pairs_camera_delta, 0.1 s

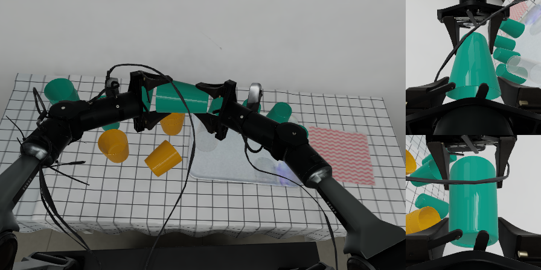R -4 -83 650, -78 -44 46, 12 -81 -58, 63. L -88 -91 647, 81 -30 51, -10 78 61, 80. Camera 838, 8 -45 -89

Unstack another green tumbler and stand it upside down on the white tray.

R: grip=-41 | L: grip=-35
